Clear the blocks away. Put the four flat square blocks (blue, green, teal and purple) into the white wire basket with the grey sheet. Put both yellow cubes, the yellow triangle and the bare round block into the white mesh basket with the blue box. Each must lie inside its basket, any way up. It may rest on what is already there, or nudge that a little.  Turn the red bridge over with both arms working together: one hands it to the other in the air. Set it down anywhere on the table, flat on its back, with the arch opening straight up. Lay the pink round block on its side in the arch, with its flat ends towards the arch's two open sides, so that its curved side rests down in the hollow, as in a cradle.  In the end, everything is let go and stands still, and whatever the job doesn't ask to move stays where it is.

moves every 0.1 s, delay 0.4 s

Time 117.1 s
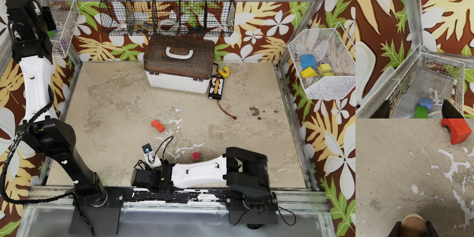C561 R471718315473576559590498544028 L375618418463517591592519534054

R535455523505511502490 L527539471482505492500
R537458524506512502490 L528540472482505492500
R539462524506512502490 L528540473483506492500
R540464524506513502490 L527541474484506492500
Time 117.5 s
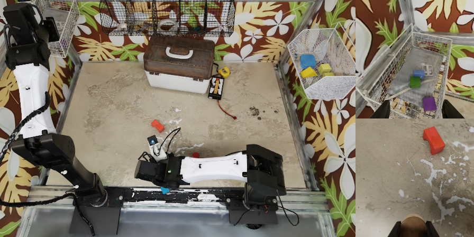C561 R479708320477576561592497538028 L382622406469532590595519526054

R541466524505513501490 L528542475485506493500
R543469524505514500490 L529541476485506493500
R544471524505514500490 L529541478486506493500
R544470524506514500490 L528541479487506493500
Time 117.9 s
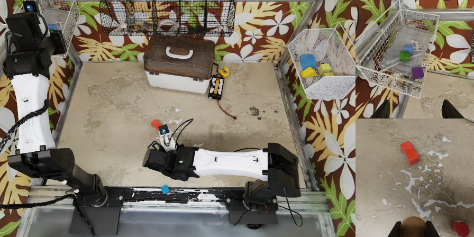C561 R487700325482574565595497530028 L390627395475543587597517519054

R544469523506515501490 L528542478487506493500
R544469523506515500490 L529542478487506494500
R543469522506516500490 L530540478487507494500
R543467523506516500490 L529540478486507495500
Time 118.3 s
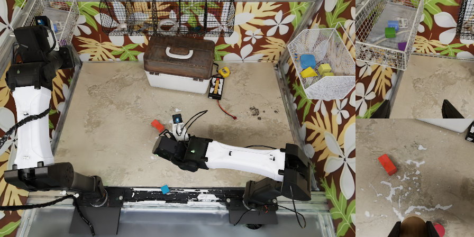C561 R500693333491572568599497516028 L399635384484554583598514511054

R542465522506517501490 L529540478486507495500
R543464522507517501490 L529541478486507495500
R543465521507517501490 L529541477485507495500
R544465521507518500490 L528541476485508496500
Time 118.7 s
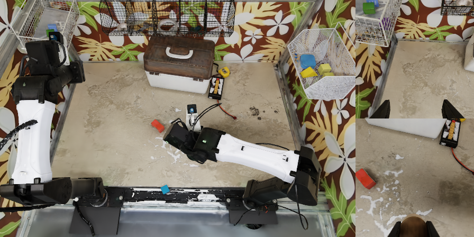C561 R510689339501571570600495503028 L407642376491560579599511503054

R544465520507518500490 L529540476485508496500
R543465520507518500490 L529541475485509497500
R543467519506518499490 L529541475485509498500
R544467519506519499490 L528541474484510498500
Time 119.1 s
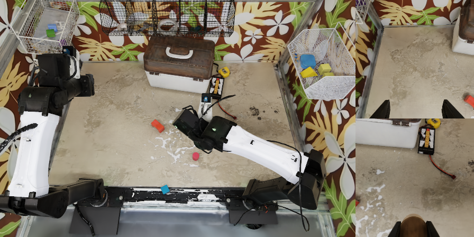C561 R523682346514569571599495485028 L417650366501568573599507492054

R543468519506519498490 L528540474484510499500
R542471519505519497490 L528540474484510499500
R542474519504518497490 L529540473484511500500
R542473518504518496490 L528540472483511501500
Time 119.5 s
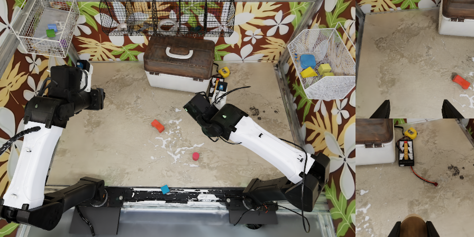C561 R535674353526567569594497467028 L425658357510574566598504480054

R542472517504518496490 L528540472483512502500
R541472517504518496490 L527540471483512503500
R542472517504518496490 L527540470484513504500
R542473516504518496490 L526539470484513504500
